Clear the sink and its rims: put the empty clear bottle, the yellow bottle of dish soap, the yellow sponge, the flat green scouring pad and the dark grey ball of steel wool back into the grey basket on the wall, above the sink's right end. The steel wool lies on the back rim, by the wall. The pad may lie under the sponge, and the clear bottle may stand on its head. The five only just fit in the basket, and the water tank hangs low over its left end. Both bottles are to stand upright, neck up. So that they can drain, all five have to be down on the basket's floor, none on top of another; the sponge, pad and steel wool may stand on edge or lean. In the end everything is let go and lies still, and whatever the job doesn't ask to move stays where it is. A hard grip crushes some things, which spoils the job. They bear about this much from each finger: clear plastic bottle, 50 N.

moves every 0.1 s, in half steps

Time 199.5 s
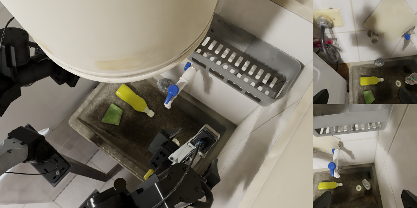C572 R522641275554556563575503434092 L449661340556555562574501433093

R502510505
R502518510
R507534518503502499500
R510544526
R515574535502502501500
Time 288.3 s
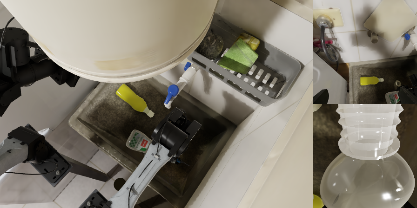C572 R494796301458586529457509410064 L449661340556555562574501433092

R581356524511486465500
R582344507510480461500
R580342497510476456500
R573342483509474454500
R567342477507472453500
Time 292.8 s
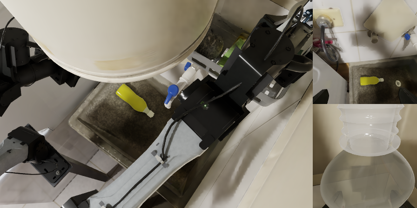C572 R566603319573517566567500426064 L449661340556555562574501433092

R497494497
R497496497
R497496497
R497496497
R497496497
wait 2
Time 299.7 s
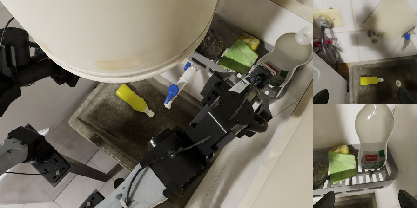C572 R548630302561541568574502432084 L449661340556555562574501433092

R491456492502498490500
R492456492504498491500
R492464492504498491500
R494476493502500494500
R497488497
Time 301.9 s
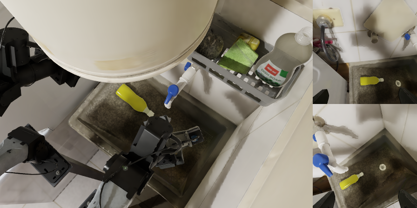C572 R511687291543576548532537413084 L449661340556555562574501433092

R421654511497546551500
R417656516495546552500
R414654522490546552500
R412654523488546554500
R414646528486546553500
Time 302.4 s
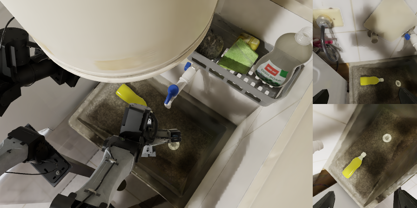C572 R494716299524590537501538407084 L449661340556555562574501433092

R417638536484544552500
R421624557487542549500
R425616572490540548500
R428612580488538547500
R431608583486534548500
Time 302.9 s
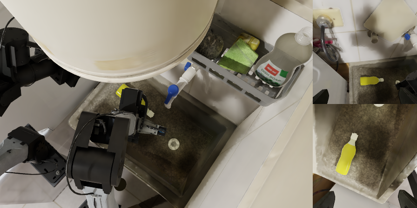C572 R481741315502597525470524408084 L449661340556555562574501433092

R437602595486532546500
R439600596486530546500
R449600593487528545500
R455600589489524545500
R470600579492520543500
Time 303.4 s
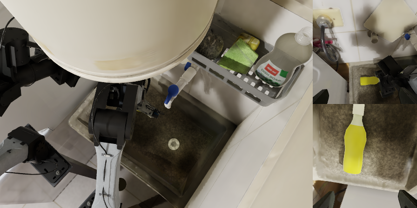C572 R474759341480595524451511414084 L449661340556555562574501433092

R483602569493518541500
R506600542494516534500
R525598522495514526500
R520592500492510518500
R508586491493506512500
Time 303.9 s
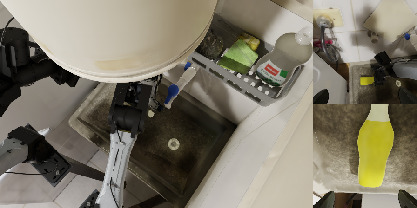C572 R478775354467590528443504418084 L449661340556555562574501433092

R493564482492502508500
R487546475491502507500
R490532474491502505500
R491528476492502503500
R490530472490502502500
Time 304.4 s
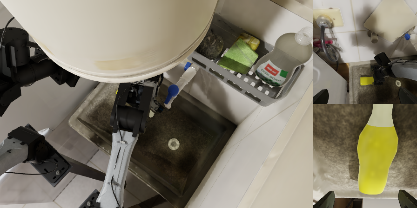C572 R478778354466590528443503418084 L449661340556555562574501433092

R490530472490502502500
R490528474492502503500
R492522479492500503500
R493512486
R496504494
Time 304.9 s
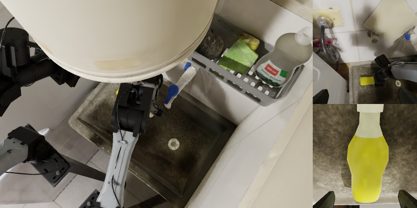C572 R477782351465590524442500419084 L449661340556555562574501433092

hold
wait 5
R501508503501502498500
R501518503500502496500
R501532498494504493500
R503544497493504491500
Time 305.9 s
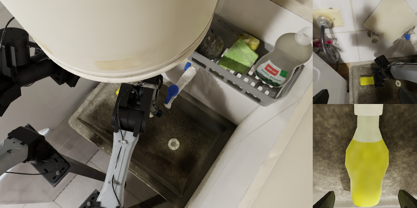C572 R477784351465591524441499419084 L449661340556555562574501433092

R503548497494504489500
R502550494494504489500
R504546495495502491500
R506540496497502492500
R507524499499502493500
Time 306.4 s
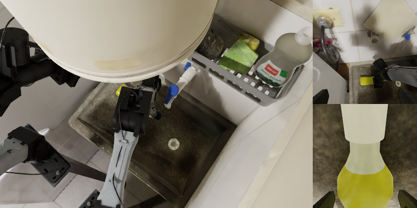C572 R477793350467592522440498420084 L449661340556555562574501433092

R504512500499502493500
R506504502499502493491
R505502504501500494491
R506502502501500494482
R504502502501500494482
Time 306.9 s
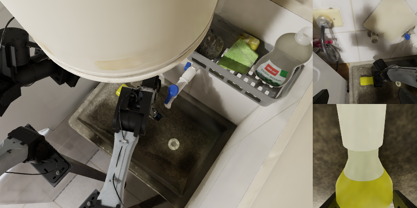C572 R477794350468592521440498420065 L449661340556555562574501433092

R504502502500500496482
R499502502499500497482
R501502503499500497482
R499502502499500497491
R499502502501500498491
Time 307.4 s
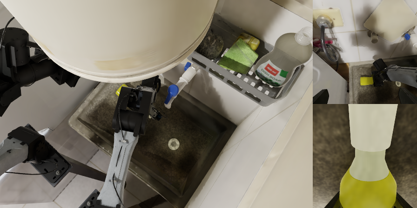C572 R477794350469593521440498420061 L449661340556555562574501433092

R499502502501500498491
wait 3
R501490498
R500478496
R498458490
R498438484
R498414484501496494490
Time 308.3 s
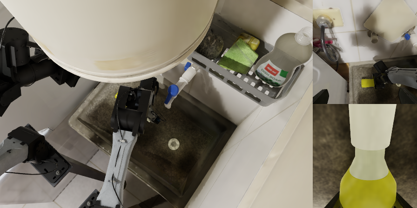C572 R476794344471594517440496420061 L449661340556555562574501433092

R504386502508494486490
R504356502515488476490
R504340491517482470490
R512340462514478467490
R524350439513478464490
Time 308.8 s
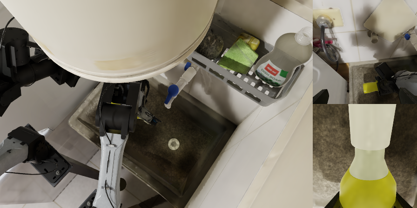C572 R475772334487598518447508416060 L449661340556555562574501433092

R538358416510476463490
R545362406509474460490
R550362404507472459490
R555362404507470459490
R559362408508468457490
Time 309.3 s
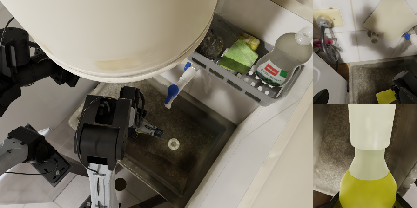C572 R481748313508598519465520409060 L449661340556555562574501433092

R564364408506466457490
R571364411503466458490
R578368416503466458490
R579366429506464457490
R579368434505462454490
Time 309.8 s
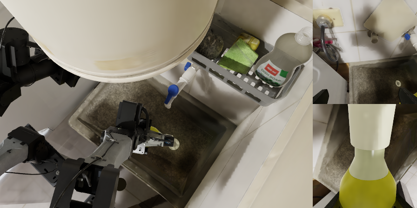C572 R493721297528592527489531405060 L449661340556555562574501433092

R578364445505460452490
R581364450505460452490
R578360460505462452490
R577360468504462451490
R573350483506462450490
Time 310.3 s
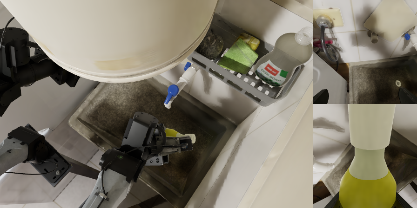C572 R509694289547580539517535408060 L449661340556555562574501433092

R574332495512460448490
R566326498511460450490
R559328499509460449490
R551330503508460451490
R547328503507462449490
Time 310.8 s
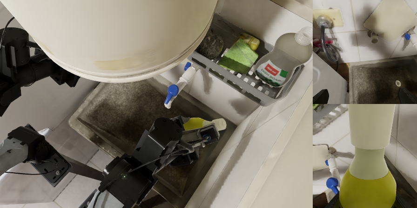C572 R525663289561560552542532415060 L449661340556555562574501433092

R544324510507464449490
R541322516507466449490
R543326525506468450490
R544330530504468450490
R548334536506470450490
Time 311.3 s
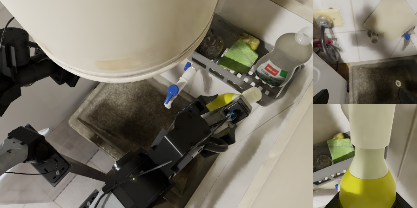C572 R538632293568539562560519423060 L449661340556555562574501433092

R551336539506472450490
R553350545506476455490
R554364547506480457490
R552384546506482461490
R549398543504484465490
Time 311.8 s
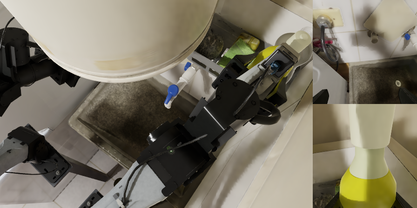C572 R554609306569520570570506429060 L449661340556555562574501433092

R542418534504486471490
R538428527505488474490
R518442510504490480490
R501450494505492485490
R487452484504492486490
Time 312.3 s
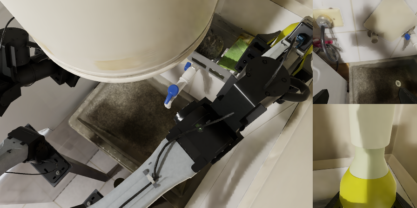C572 R562605313568515572573501431060 L449661340556555562574501433092

R485450480506494487490
R486450481506494487490
R486454483505494489490
R485456485505494489490
R483466488504496491490
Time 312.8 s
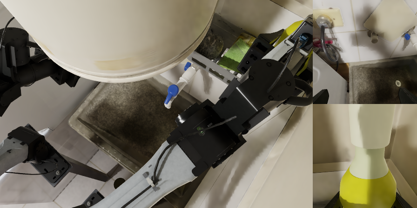C572 R562602312567512573574499433060 L449661340556555562574501433092

R485474489502498494490
R489480491
R494490493
hold
R503506499
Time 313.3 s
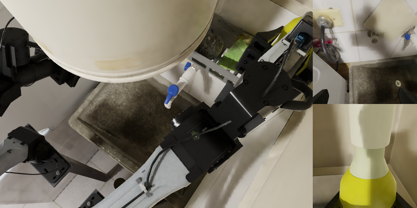C572 R560598311566509574575498434060 L449661340556555562574501433092

R502508501
R502508501
R502504501
R502504501
R502504501
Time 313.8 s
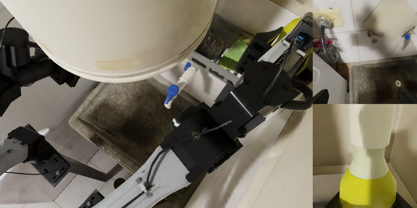C572 R560599311566510574575498434060 L449661340556555562574501433092

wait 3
R505524504503500499490
R510546507
R514574508
R514592508498498506490
R514590504
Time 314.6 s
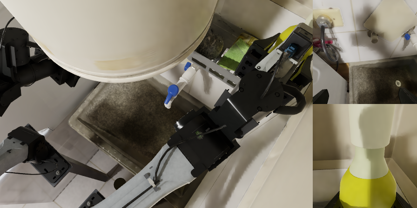C572 R562607313567507574575497433060 L449661340556555562574501433092

R512586497499500502490
R506580496
R499576497
R495558496
R493548495
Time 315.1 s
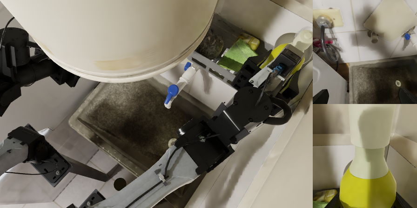C572 R564621313567507574574498433060 L449661340556555562574501433092

R493540495
R493538495
R495538496
R495530496
R495526496
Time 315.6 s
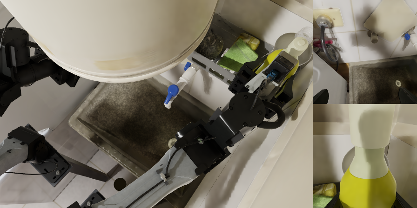C572 R564625313567506574574497433060 L449661340556555562574501433092

R495528496
R495532496
R495534496
R496532498
R497526497
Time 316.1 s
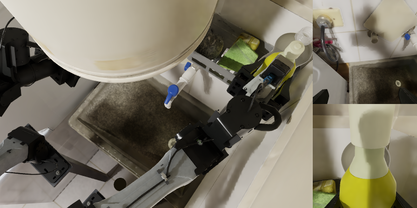C572 R564628312567506574574497433060 L449661340556555562574501433092

R497522497
R497522497498498504514
R496520498498498504514
R496520498498498504509
R498526499498498506500
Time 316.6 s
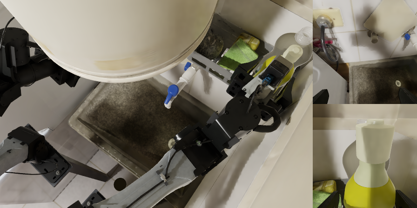C572 R563628312567505574574497433073 L449661340556555562574501433092

R500526500498498506500
R500518500
R502510501
R501506503
hold
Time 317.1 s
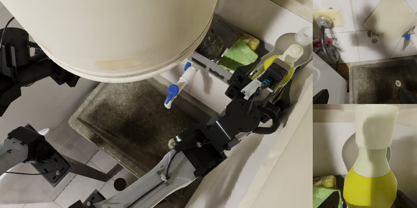C572 R563630312566507575575498434073 L449661340556555562574501433092

R502504501
R502504501
R502504501
R502504501
R502504501
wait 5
R494500493
R489498486
R478490475
R465476465
R456460457
R450456454
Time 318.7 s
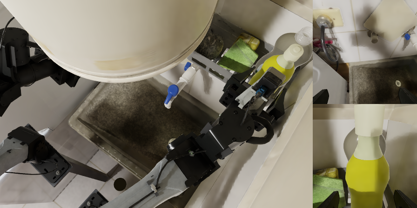C572 R559630307566508574575498433073 L449661340556555562574501433092

R447464462495498502519
R442472468490498509519
R440466476487496510510
R440448483486496507500
R439432485486496503500
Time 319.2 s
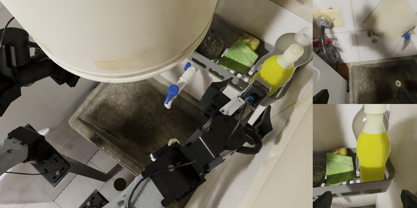C572 R548632300562528573576503435092 L449661340556555562574501433092

R438428488486496503500
R438432486485496504500
R443438486483496504500
R463444490491498496500
R483450495498500488500
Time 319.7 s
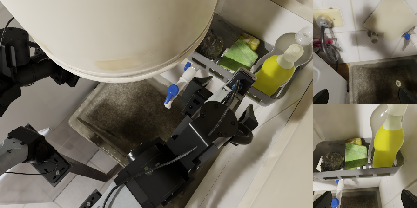C572 R538626298555543572578504438092 L449661340556555562574501433092

R493466495500502489500
R492472494500502491500
R491470496500500491500
R491470496500500491500
R494472498501500492500
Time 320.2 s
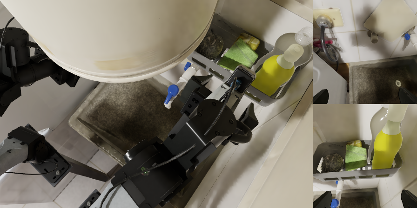C572 R537624298556542571578501437092 L449661340556555562574501433092

R495482496501502494500
R497490497
hold
hold
hold
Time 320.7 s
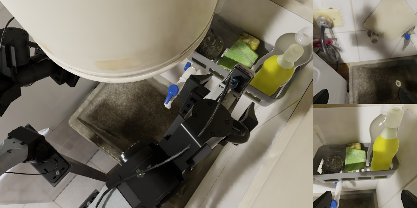C572 R537622298558540571577500437092 L449661340556555562574501433092

hold
hold
hold
hold
hold
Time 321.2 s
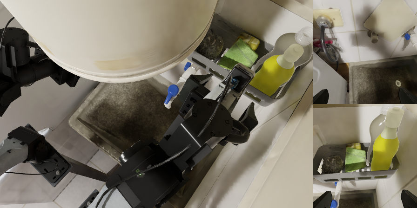C572 R537622298558541571577500437092 L449661340556555562574501433092

hold
hold
hold
hold
hold
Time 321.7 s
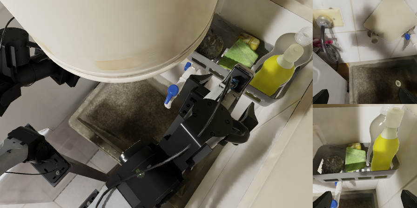C572 R537622298558541571577500437092 L449661340556555562574501433092

done
